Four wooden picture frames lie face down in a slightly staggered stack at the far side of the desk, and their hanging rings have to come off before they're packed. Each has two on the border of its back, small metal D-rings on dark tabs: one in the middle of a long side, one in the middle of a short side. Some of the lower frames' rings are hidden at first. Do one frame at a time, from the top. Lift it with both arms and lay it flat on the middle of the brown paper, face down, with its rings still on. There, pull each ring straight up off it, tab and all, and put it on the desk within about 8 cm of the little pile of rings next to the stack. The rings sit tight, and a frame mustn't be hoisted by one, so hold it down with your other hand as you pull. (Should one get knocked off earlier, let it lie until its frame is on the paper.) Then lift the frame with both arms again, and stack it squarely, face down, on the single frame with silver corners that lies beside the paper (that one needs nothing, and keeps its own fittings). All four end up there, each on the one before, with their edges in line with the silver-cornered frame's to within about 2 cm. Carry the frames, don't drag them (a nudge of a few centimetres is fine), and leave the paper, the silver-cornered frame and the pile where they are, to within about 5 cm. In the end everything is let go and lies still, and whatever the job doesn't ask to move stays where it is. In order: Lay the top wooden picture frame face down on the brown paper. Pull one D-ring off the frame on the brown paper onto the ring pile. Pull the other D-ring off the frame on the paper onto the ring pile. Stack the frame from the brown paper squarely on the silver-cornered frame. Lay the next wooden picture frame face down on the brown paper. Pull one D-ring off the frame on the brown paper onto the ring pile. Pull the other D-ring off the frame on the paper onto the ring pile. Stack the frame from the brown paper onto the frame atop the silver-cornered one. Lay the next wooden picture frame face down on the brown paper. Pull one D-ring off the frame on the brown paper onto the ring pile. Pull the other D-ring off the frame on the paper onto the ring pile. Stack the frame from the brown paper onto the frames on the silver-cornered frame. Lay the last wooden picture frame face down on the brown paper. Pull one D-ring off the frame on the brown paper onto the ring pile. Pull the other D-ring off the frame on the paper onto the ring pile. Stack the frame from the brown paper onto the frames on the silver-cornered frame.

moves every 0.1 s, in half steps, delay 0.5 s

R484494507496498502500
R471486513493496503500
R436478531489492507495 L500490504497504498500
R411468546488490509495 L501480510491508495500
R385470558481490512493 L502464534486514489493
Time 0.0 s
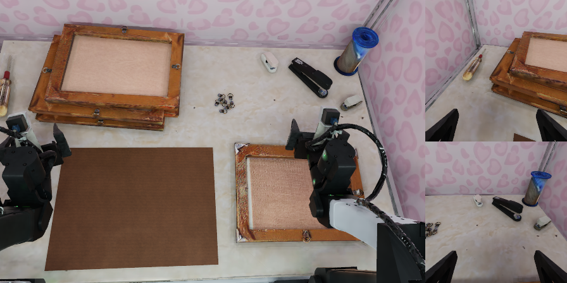C564 R579683355507530595600495494094 L411686343467531589594502534094

R374490561472492511500 L502448558483518485493
R366508561465494511494 L504458585475524483490
R367514557463494510500 L511482593464530478494
R368512558463494510494 L514502604456536476491
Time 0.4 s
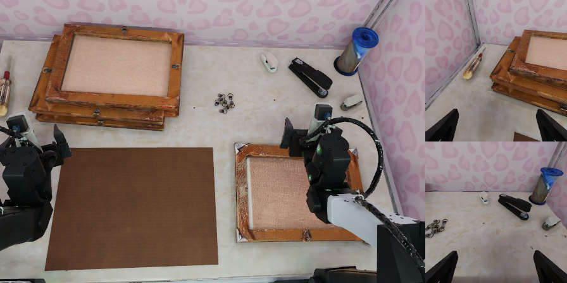C564 R573682358501534594600496500091 L411687343468534588594503533094

R370510556463494510495 L517514606451538472494
R365508556463492510493 L520516606451540472490
R362510554463490510500 L522512605451540472493
R359518550462488509494 L522520598451540472491
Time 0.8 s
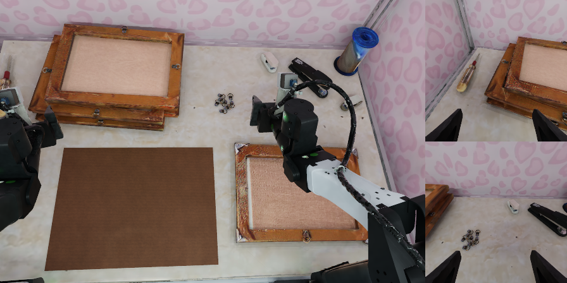C564 R549676369489542590599503511084 L410677354476539589596499527083

R357524546460486508500 L521526588451540472495
R369538537461486507500 L521538565455536475500
R385548528463486508500 L521546546457532478500
R418556511467490503500 L521544520465526481500
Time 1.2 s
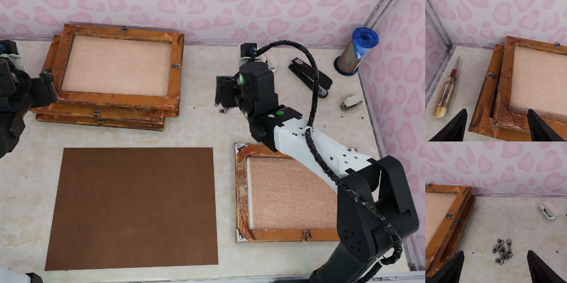C564 R525674382480553582598512517076 L410675375495557582599491513071

R442554502471492501500 L517536510470522484500
R469540490479496499500 L512524491478516489500
R484522488486498501500 L508510486486510492500
R492510486491498499500 L507506481490508494500
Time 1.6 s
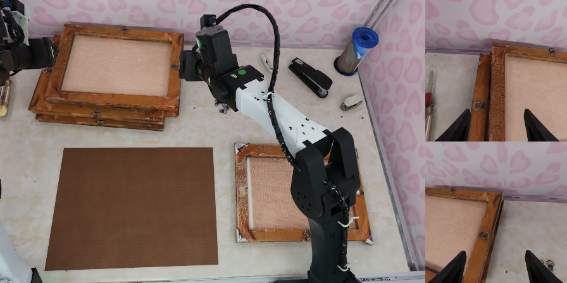C564 R501674394470562572595520523072 L411676395514570570598481499065

R494500491 L505498489496506495500
R493498496 L501494494
R493498496 L499496497
R492498498 L499494497
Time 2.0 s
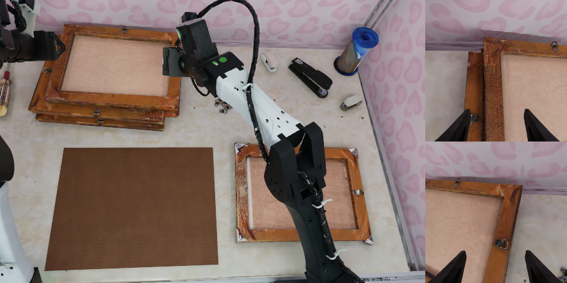C564 R492681396466569564594524523072 L412682400524577559597475494065

R492498498 L499496497
R492498498 L499496497
R492498498 L499496497
R492496498 L499494497
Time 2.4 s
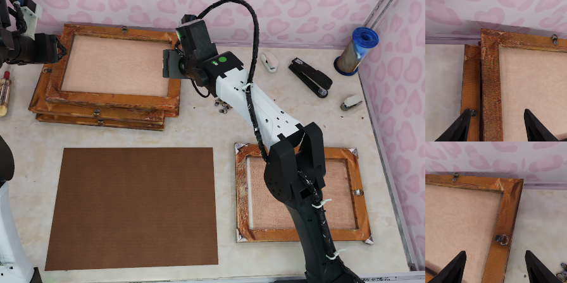C564 R492682395466571562594525523072 L413682398525578557596474493065

R492498498 L499496497
R492502498 L498496499
R494502499 L498496499
R494500499 L500494500
R494502499 L500494500
R494502499 L500494500
R494502499 L500494500
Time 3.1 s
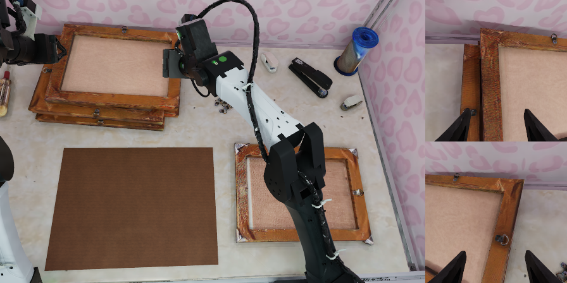C564 R492682395466571562594525523072 L413682398526578556596473493065

R494502499 L500494500
R494502499 L500494500
R494502499 L500494500
R497504498 L500494500
R497504498 L500494500
L499494502
L497496501
hold
L500504500
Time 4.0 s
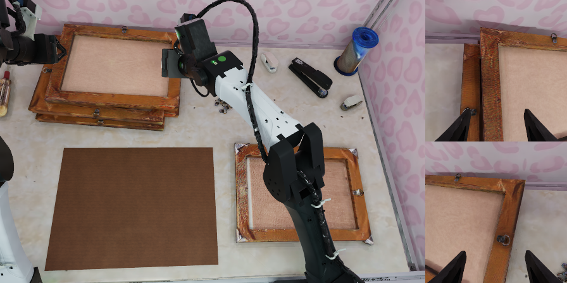C564 R491682395466571562594525524072 L413683398526578556596473493065

L500504500
L501504498
L500504500
L500504500
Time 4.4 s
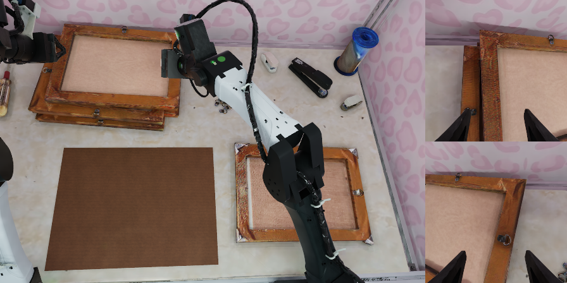C564 R491682395466571562594525524072 L413681398527578557596473492065

L500504500
R501510498502504501500 L497516512502502501500
R502520497504506500500 L494530525
R503532495503506499500 L495540520
R508526495504506498500 L494546510497500501500
R507504504507506500500 L496540500
R509502508507504500500 L497538498497500501500
R510506506505504499500 L496544495496500502500
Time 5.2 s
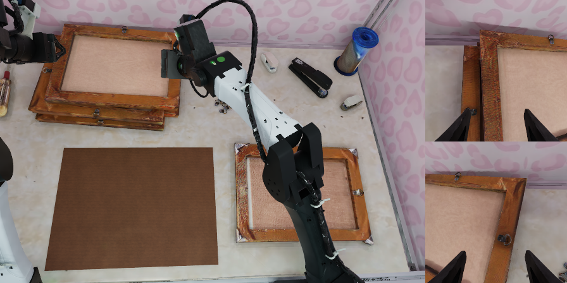C564 R491683395466571561594525523072 L413682398527578557596473491065

R511516502 L495540497496498502500
R513522501502504497500 L495542497
R513522501 L493542496495498504500
R516530496498502492500 L491544495495498504500
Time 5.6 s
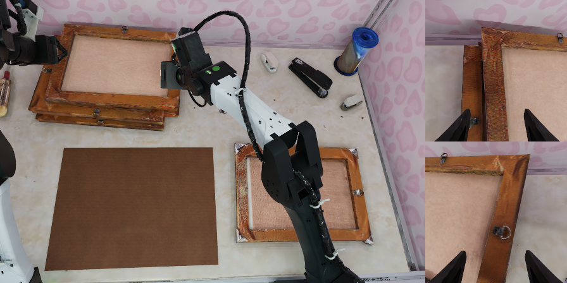C564 R491691392468574559595524522072 L412687400528578556596473491065

R519540493496502491500 L490544496495498504500
R521548489495502490500 L491550495492496505500
R522558487493502489500 L490552494492496505500
R510560480490498489500 L506548490492498502500
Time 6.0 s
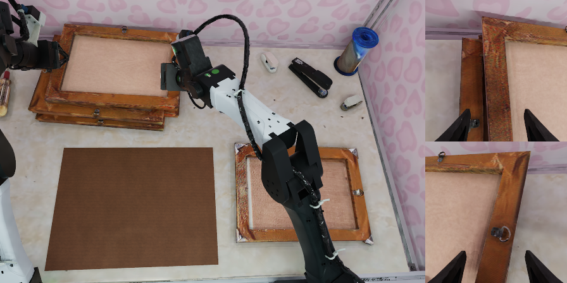C564 R491693393467573560594525521072 L412690399528579555596472491065

R498560473488496488500 L523550486488500500500
R487562468486492489500 L536554480485502498500
R474564463485490491500 L543558472482504496500
R464566459484488492500 L555560468480506495500
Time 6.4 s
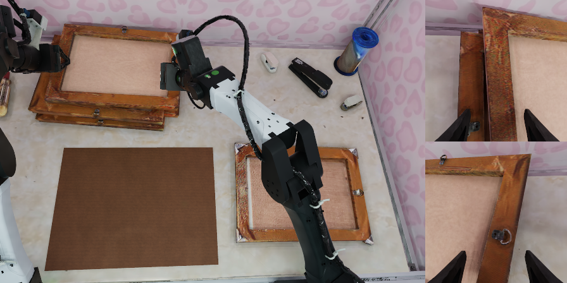C564 R490693394466571562594526522072 L412693399528579554596472491065

R462568455484486492500 L568564462477508495500
R453548455484482507500 L583552460475512483500
R433528449485476521500 L593542456473514472500
R415508443486470534500 L595532455474516463500
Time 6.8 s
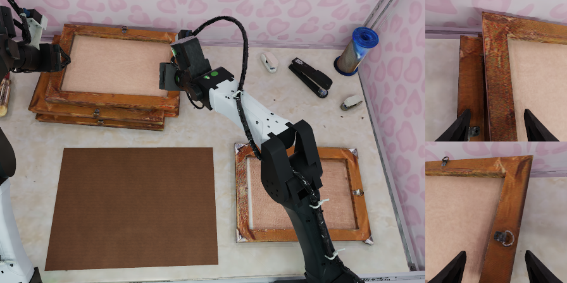C564 R489693394466570562594526522072 L413693400529578556595472490065

R397488439487464548500 L610520455474520451500
R377468432488458558500 L629510454474526439500
R360448426489452568500 L649500455475530430500
R361450424493450561500 L651502456478532437500
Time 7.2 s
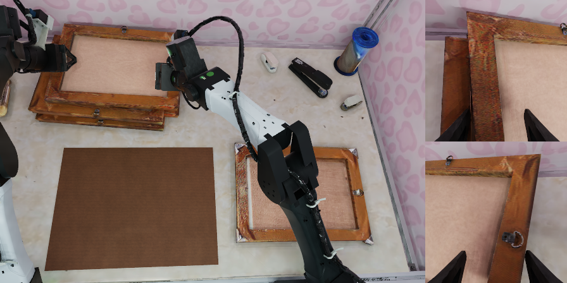C564 R487693393465570562594526522072 L417693400532576556594469488065

R363452421495450553500 L651504456480532445500
R364454419498450546500 L653506457481534451500
R365456418497448543500 L654506458480534452500
R365456415497448540500 L654506458482534454500
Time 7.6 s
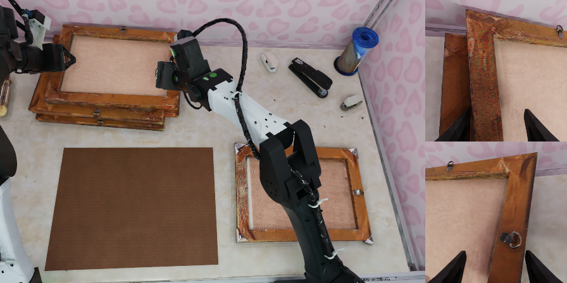C564 R487693394461568562592535520072 L416693400537575555592463490065

R365456415497448540500 L654506458482534454500
R365456415498448538500 L654506458482534454500
R365456415498448538500 L655506457482534454500
R363432417501448540500 L655486461484536453500
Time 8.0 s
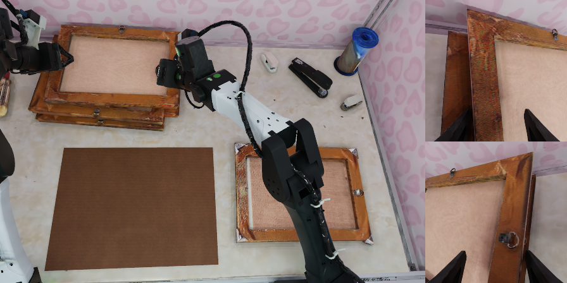C564 R487693395456565562589542519072 L415692400540574555590458491065

R361408420504448543500 L656468464489536453500
R360384422508448545500 L656450467490538454500
R359362423511448547500 L657432469495538455500
R358338425516446547500 L657414474499538455500
R358314430520446548500 L659400478507540455500
R356290436527448552500 L659390482511540455500
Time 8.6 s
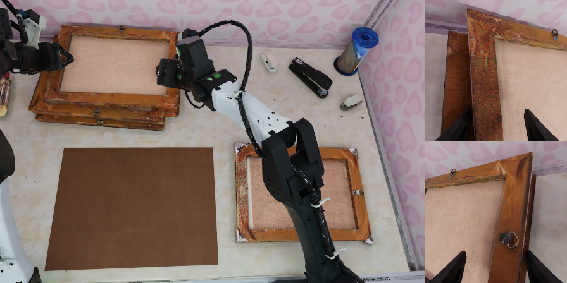C564 R487692395456565562589542519072 L415692400540574555590458492065

R356268445535450554500 L658382487514542457500
R355250449540450557500 L660370488517542457500
R354238451543450559500 L660364488519544458500
R356254447543450557500 L661390481513544456500
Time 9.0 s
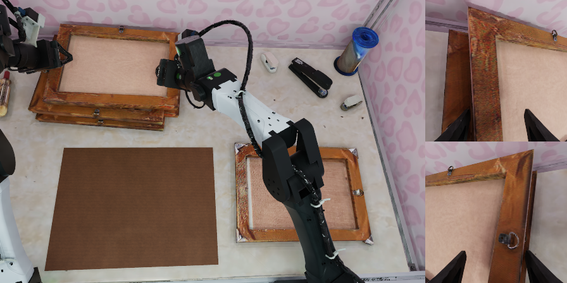C564 R487693394456568559589543518072 L415690399540575553590457493065

R358278444541450556500 L663414475508544456500
R361300441538450553500 L666438470504544455500
R362308439536450552500 L667448468501546456500
R362306439536450552500 L666448470502546454500
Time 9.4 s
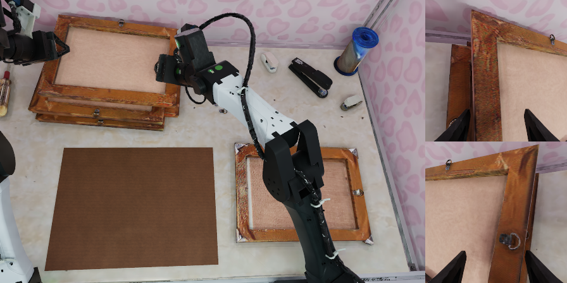C564 R486687394455568558588543518072 L415682401540573556590458491065

R361306441538450553500 L666448470502546454500
R361304443540450553500 L665446472504544455500
R361304443540450553500 L664444474504544455500
R361302443540450553500 L667446473504544455500
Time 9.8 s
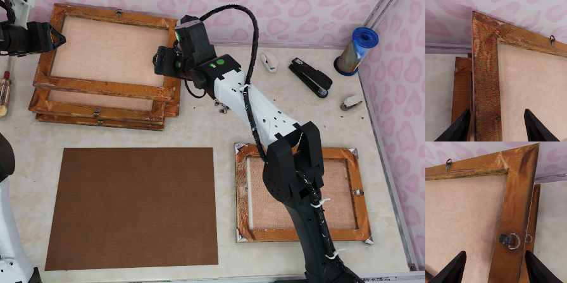C564 R486682395454566559588544519072 L414676402539571559591459490065

R364290426539448555500 L670448459503546453500
R368276410540448557500 L676450446505546449500
R377278387540448557500 L673446416504544451500
R382276374543450559500 L669416400510540452500
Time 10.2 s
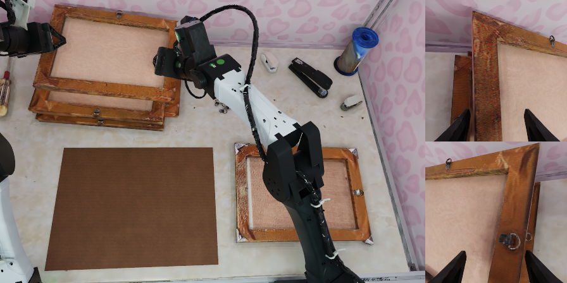C564 R486682394454567558588544519072 L415677401539571558591459490065

R382272367547452561500 L662380395523538455500
R384278368550454564500 L653360399532536459500
R385292366547456564500 L650366397532536459500
R388308366546458563500 L649384394531538458500
R390320365542458561500 L648400391526538457500
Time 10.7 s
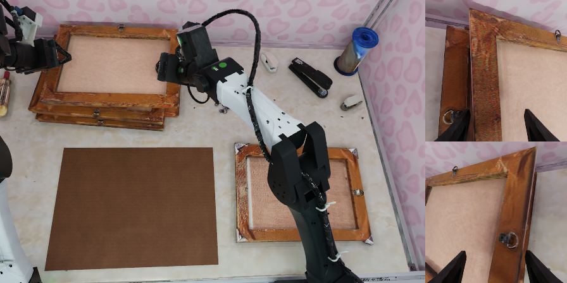C564 R488683388455570555588543518072 L417688394542575550589454495065

R394328367541458560500 L648410389524538456500
R397328366540458562500 L646410388523538455500
R398326367540458564500 L644410387523538455500
R398326367540460564500 L643412386523540455500
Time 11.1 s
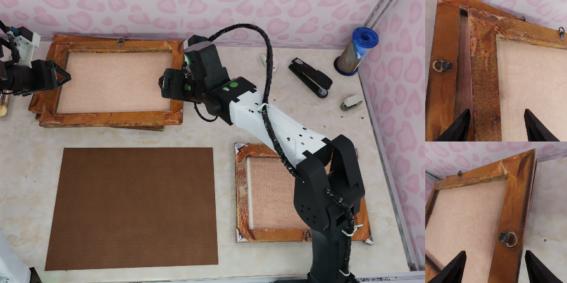C564 R491678373451567556587545521072 L420685377542575552588453496065

R400328368539460566500 L639418384523538455500
R400330368536460567500 L638426378518538455500
R402330370535460569500 L637432373515540453500
R403330371533460572500 L635438371512540453500
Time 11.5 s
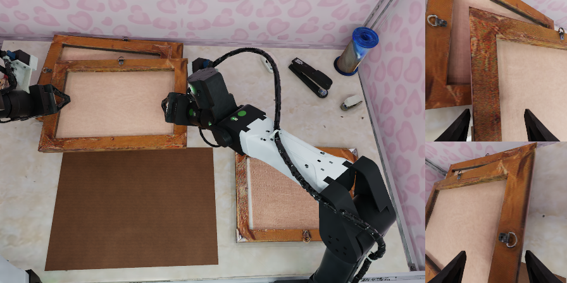C564 R494678357451567556586545522072 L422685361541574553589454497065

R402328372532462574500 L634444366510540452500
R406330374530462574500 L633452363509540451500
R407330375527464578500 L630458359507540450500
R407340380526466579500 L630474364505540449500
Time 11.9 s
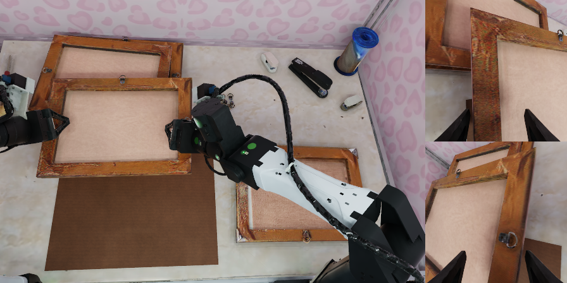C564 R497677341450566556586545523072 L425682345539573556589454497066

R406352382523468582500 L627490365502542450500
R402370403521468581500 L624510386502542450500
R397378423522470584500 L619522404505540449500
R389386451522472586500 L615534427506540448500
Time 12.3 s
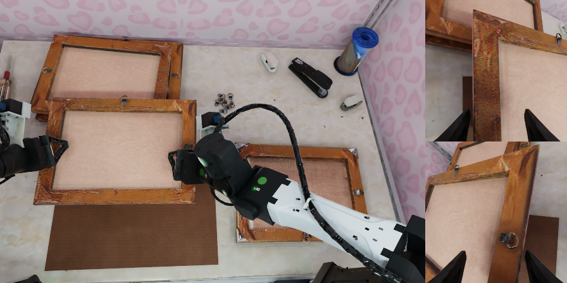C564 R500678325450566556586545525072 L428680329537571559590456497066

R381386469526472588500 L609538445506538448500
R372386487527472589500 L603538462506538448500
R368396497529472590500 L599536472508536449500
R364402496531470591500 L599524476511536448500
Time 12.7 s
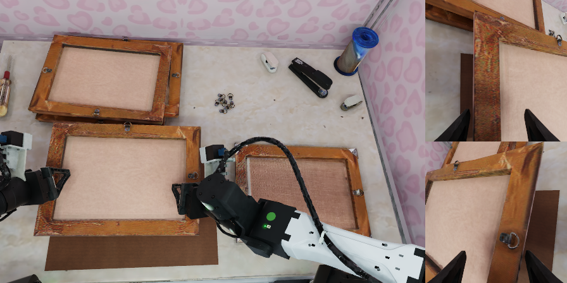C564 R503684309449567554586544526072 L431685314536572560590457497066

R364410496529468590500 L598510478512536449500
R364414492527468589500 L597488480512534449500
R367416487524466587500 L595476479511534451500
R371418485523466585500 L597470475510534450500
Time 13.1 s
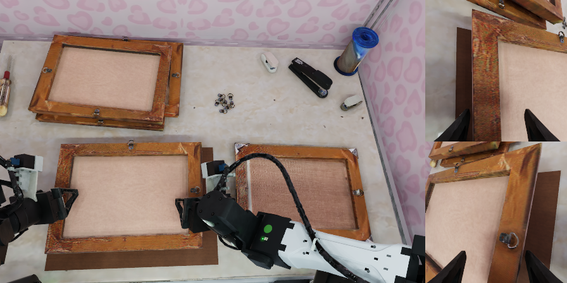C564 R504692305450569552586544525072 L433698308537573557590456499066

R372420480520464582500 L599474469505534449500
R373418478518464581500 L600480463502534447500
R374410477516464580500 L601482458499534448500
R373400478515464579500 L601484458497532447500
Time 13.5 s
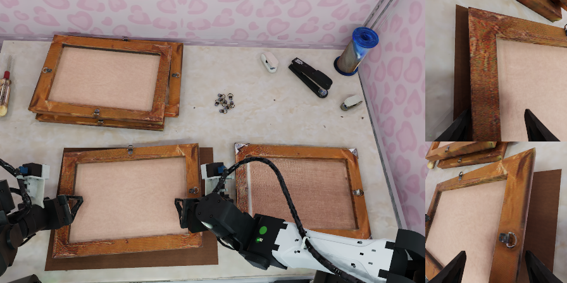C564 R504696306450567555586544525072 L433707307537574557589455500066

R373390478515464579500 L599486457496532449500
R372366483516466580500 L598482459496532449500
R374364479514464577500 L600482456496532449500
R376366476513462574500 L604482453495534447500
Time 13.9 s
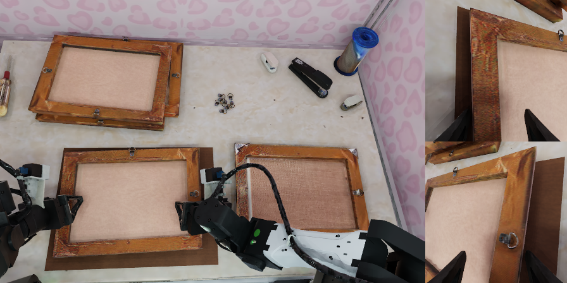C564 R504704306451568555587543525072 L433708308537573558590456499066

R376366476512462573500 L604482453495534447500
R377366474512462573500 L604482453495534447500
R376366473512462573500 L604482453495534447500
R376366473512462573500 L605482451495534447500
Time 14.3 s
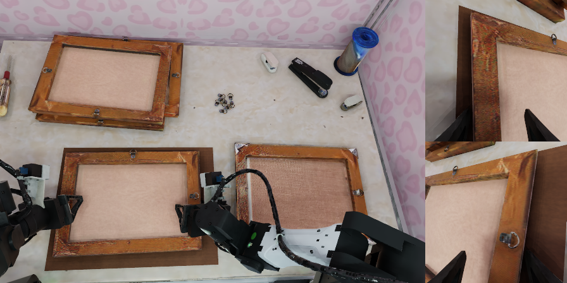C564 R504709307450566555586544525072 L432709308536573558590456500066

R377366474512462573500 L605482451495534447500
R400392479509470557500 L582484461496526457500
R423418484507478542500 L562486472497520467500
R447442491504486528500 L542488481496514479500
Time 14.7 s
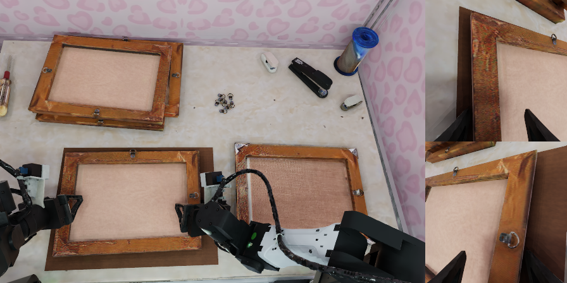C564 R504709307449566556586545525072 L432709308536573558590456500066

R470468496501492514500 L521490492497508489500
R490472496500496507500 L505484496499504495500
R513476498499498502500 L488478500501502498500
R513452498 L492454502
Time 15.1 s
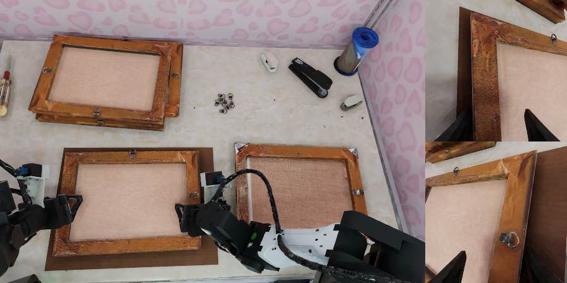C564 R504709307449566556586545525072 L432709308536573558590456500066

R509432501 L497438501
R509444505503490495500 L522452499491506499489
R511466509504480486500 L540482496477508495489
R517498510502460466491 L570510501454510495472
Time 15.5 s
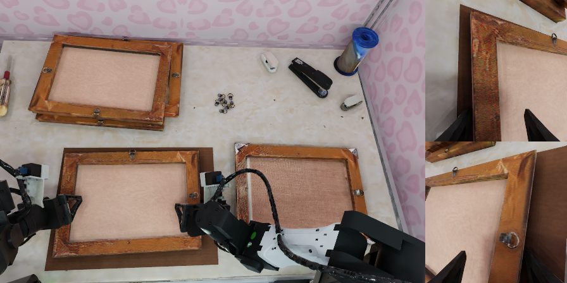C564 R504708307449566555586544525072 L432708308536574557590455500065

R522516506499442452491 L582522508436508498478
R517514506499422443488 L590522518426506502465
R516518500496406437492 L586522520421502506476
R522528490494396429489 L563528508429498508479
